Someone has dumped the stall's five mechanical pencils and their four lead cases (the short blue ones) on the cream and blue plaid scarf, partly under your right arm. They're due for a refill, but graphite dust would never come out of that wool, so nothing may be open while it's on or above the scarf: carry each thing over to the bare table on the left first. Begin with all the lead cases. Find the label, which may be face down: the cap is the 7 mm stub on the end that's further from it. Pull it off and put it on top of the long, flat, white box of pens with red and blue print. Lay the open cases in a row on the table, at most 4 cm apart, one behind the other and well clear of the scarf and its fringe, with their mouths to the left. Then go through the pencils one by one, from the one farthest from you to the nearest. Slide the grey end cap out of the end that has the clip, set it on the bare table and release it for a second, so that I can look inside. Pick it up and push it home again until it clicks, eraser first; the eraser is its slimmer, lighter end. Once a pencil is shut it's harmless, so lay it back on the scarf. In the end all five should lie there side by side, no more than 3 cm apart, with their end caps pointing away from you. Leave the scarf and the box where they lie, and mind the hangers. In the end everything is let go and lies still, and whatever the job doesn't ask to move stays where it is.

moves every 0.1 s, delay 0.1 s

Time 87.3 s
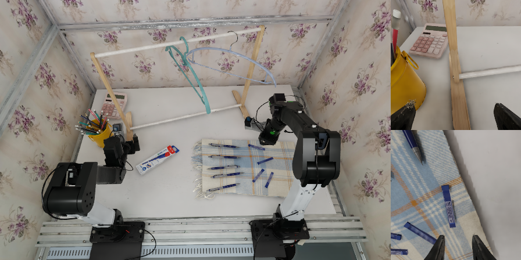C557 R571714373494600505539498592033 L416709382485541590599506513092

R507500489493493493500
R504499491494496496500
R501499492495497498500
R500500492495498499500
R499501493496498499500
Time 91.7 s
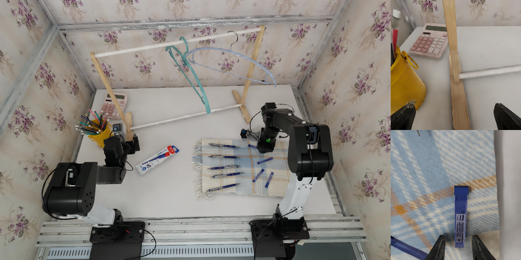C557 R573726371500600500532500595013 L416709382485541590599506513092

R500501499500500500488
R500501499500500500492
R500501499500500500492
R500501499500500500492
R497486497 L509498490499510500493
R494470496 L517497480498520499493
R471464486502497506492 L529494467496533499486
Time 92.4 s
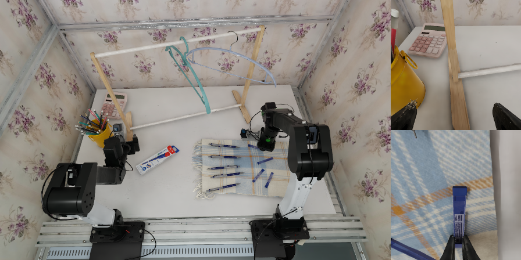C557 R572726370500600498531502595010 L417709379490541590600505508086

R450459480505494512492 L539493460495542500489
R430465471506492518492 L549496454493550501484
R420476463504492522492 L556502448490554501489
R417485462502493525492 L558507443487556501484
R416487466503494526492 L559505441488557501490
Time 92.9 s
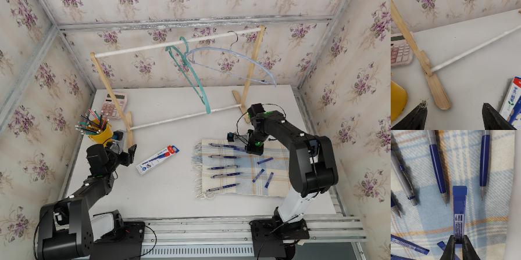C557 R548716359484599501516501599010 L428704365533546582591507459060

R414486472504495527492 L557498441490557500485
R412486476505495528492 L555495438491556500489
R410489479504496529492 L553493435491556500484
R409491480503496529492 L551494432491555500489
R408493483502496529492 L547493435492550499488
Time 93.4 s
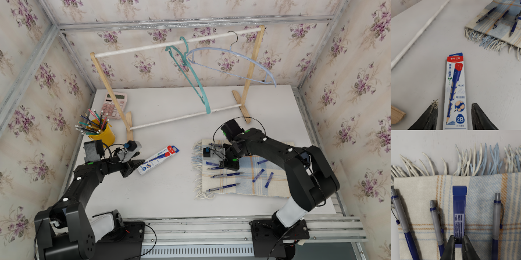C557 R516717344459591499502502600010 L445703348571558541547506412035

R406495485502496529492 L540492438493544498493
R407500485500496529492 L526491455494529497500
R408501484499496528492 L515491471495516496500
R417496488499497526492 L508491482496507495500
R426491493499498525492 L506491489497504495500
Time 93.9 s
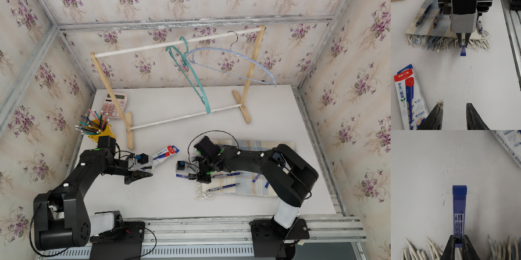C557 R484723333438578492491503600010 L453703335578561512513503401029

R448483502501500520492 L506491492497503495500
R465477510502501516492 L506491494497502495500
R477475512502502513492 L505492495497501495500
R483479510502501510492 L504495496497501496500
R486482508501501508492 L502497497498500497500
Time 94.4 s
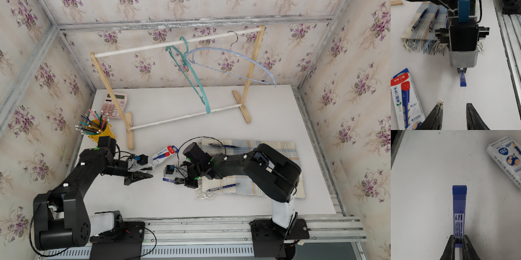C557 R474723332429570492490502600010 L454701333581558509510501401029

R488484507501501507492 L501499499
R490486507501501506492
R494490505501500504492
R497495503
R499497501
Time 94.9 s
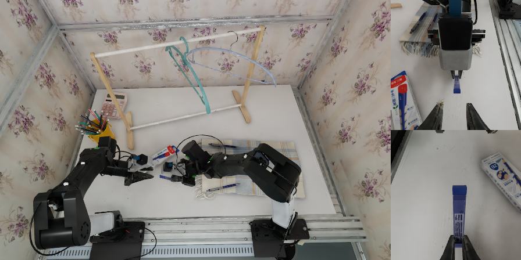C557 R471719334425566492490501600010 L455701333582557508510500401029

hold
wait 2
L504506500
L507510500
L507511499
L507511499
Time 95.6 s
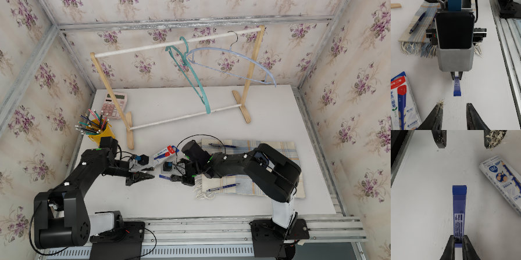C557 R470719334425566492490501600010 L456702333582557507509500400029

L506509500
L506510500
L506509500
L504507500
L504506501
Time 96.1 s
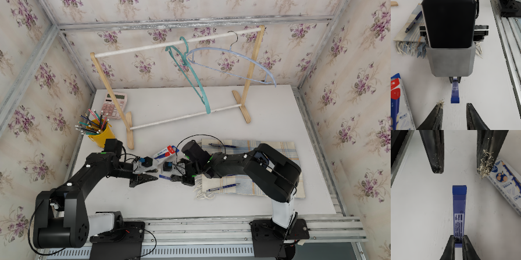C557 R471719334425566492490501600010 L459705333582557508509500400029

L505506501
L505507500
L503506500
L500504501
L499503500
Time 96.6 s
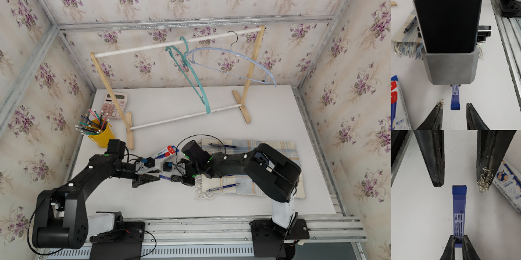C557 R471720334425566492490501600010 L460706333582556508510500400029

L499504499
L499504499
L499503499
L499502499
hold
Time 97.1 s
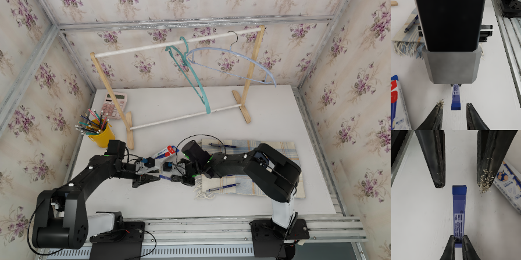C557 R471719334425566492490501600010 L460707333582556509510500401029

L499502499
L500502500
hold
hold
hold
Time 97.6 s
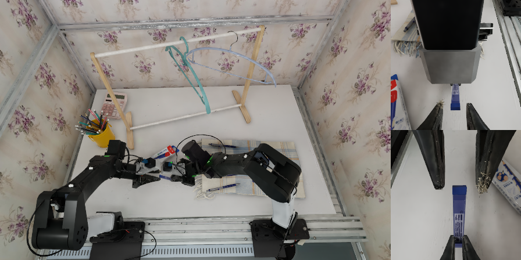C557 R471719334425566492490501600010 L460707333582557509510500401029

hold
hold
L500500500500500500495
L501499500500500500495
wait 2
L500499500500500500495
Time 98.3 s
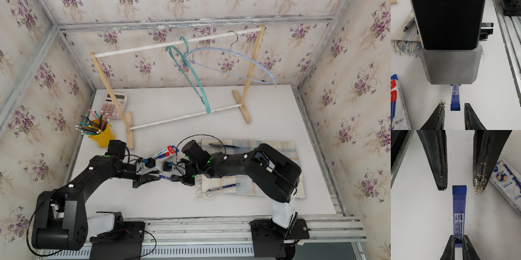C557 R471719334425566492490501600010 L461707333581557508510500401024

L500500500500500500495
L500500500500500500493
L500500500500500500493
L500500500500500500493
L500500500500500500494
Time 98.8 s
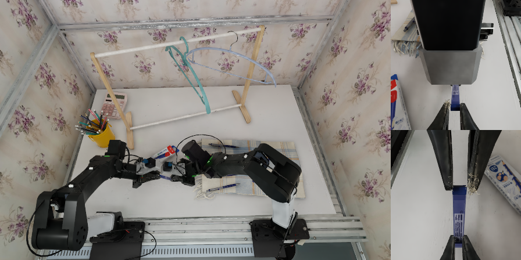C557 R471719334425566492490501600010 L461707333581557509510500401012

L500500500500500500495
L500500500500500500495
L500500500500500500495
L500500500500500500495
L497497500500500500506
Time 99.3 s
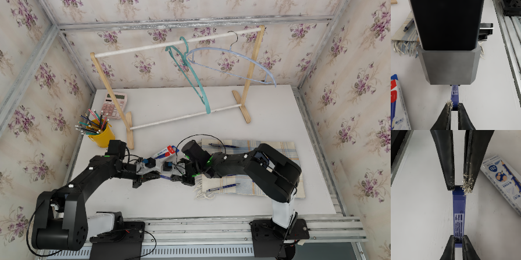C557 R471719334425566493490500600010 L461707333581557509510500401010

L495494499
L494492499
L492490498
L494491498
L496493499
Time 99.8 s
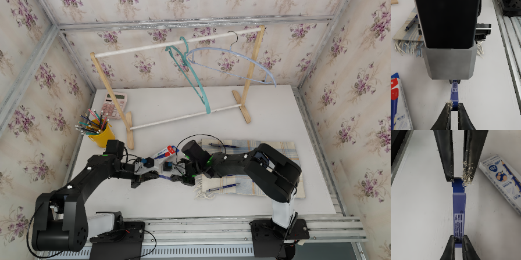C557 R471719334425566492490501600010 L459706332581558508511499401010

L499494501
L499494503
L499494504
L499494504
L499495504
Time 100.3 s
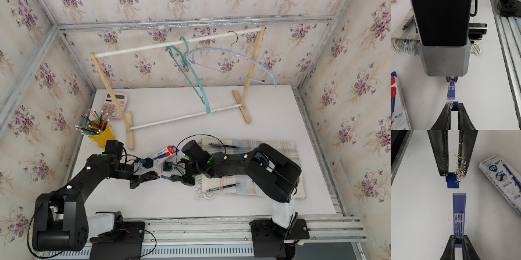C557 R471719334425566492490501600010 L459705332581558508510499401010

L500497502
hold
hold
hold
R496503489501502489492 L503505516500494502500
R493506478502503477492 L505511532499487504500
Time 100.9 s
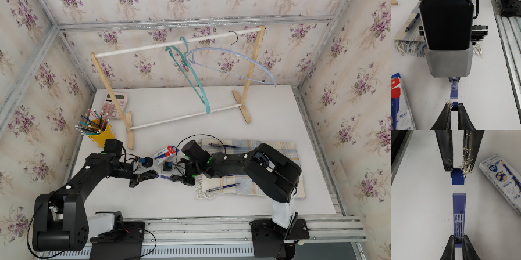C557 R471719334426567493491501600010 L458704333581558509511500401010

R489509464503505462492 L507520553498478507500
R491514456503507451492 L507528567497471509500
R502528454502510441492 L506532577496465510500
R497532447502507440492 L511528583498464509500
R512535447502508448492 L506527574500467507500
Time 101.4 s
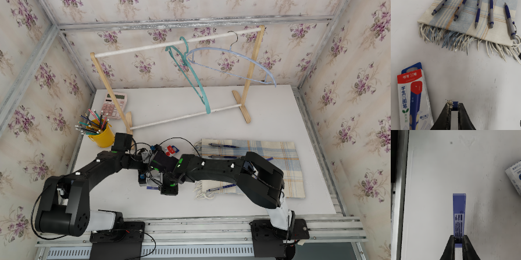C557 R454716317462592497490499600010 L463715351569568523536495407010

R537541456502511452492 L501524568503470506500
R550538475501510462492 L498514547505478503500
R541528492502508474492 L498505530505486502500
R530519501502506483492 L498497521506491501500
R520514503502504488492 L499497515505494500500
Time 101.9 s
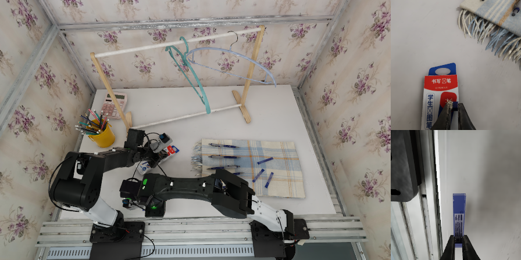C557 R459723305494600498497502600010 L463722365559572537556496417010

R516514503502503490492 L500497512504496500500
R514514503502502492492 L500498510504497500500
R511514502501501493492 L501499507503498501500
R508511501501501495492 L501500505
R506507500500501496492 L501501502
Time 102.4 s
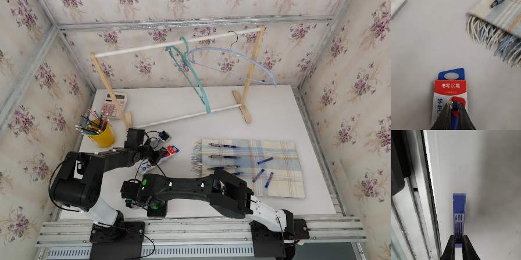C557 R462725306500600500499500600010 L463721368557571541559500419010

R503503500
hold
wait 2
R498501499 L500502500
R498503499 L500504501
R498504499 L500505502
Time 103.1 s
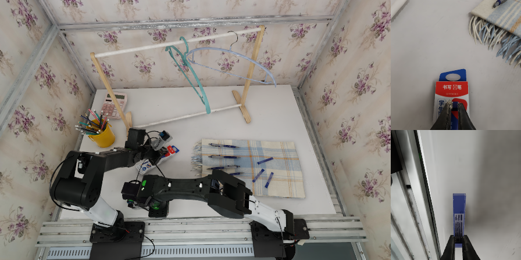C557 R463726306502600500500500600010 L463722368557571542559500419010

R498506500 L499505503
R498507500 L499504503
R498508500 L500503503
R498509500 L500504502
R499510500 L500505501
